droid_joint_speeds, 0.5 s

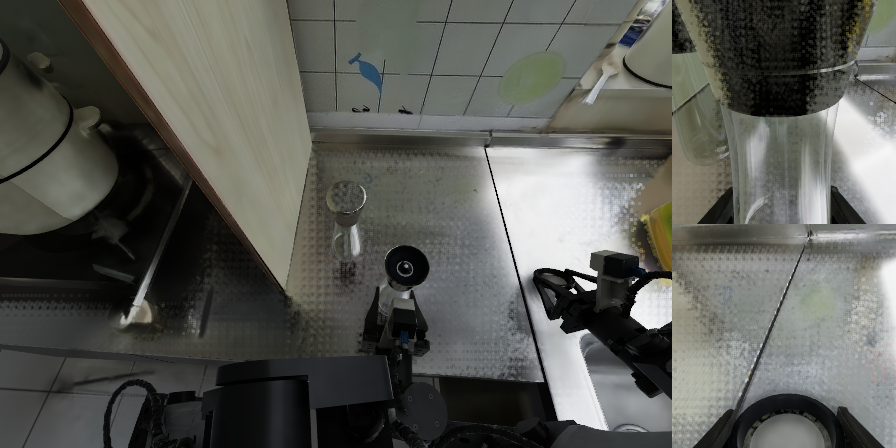R joints -54 102 27 16 -60 -49, 282 -371 215, 86 30 -42, 29 -95 -9, 65. L joints -80 127 34 78 -77 -15, 219 -71 242, 100 -5 -6, -5 -100 0, 55. Camera 61 0 747, 51 7 -86, 8 -100 -3

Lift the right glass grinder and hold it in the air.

[-0.02, 0.11, 0.00, 0.08, -0.02, -0.06, 0.32, 0.00, 0.00, 0.00, 0.00, 0.00, 0.00, 0.84]
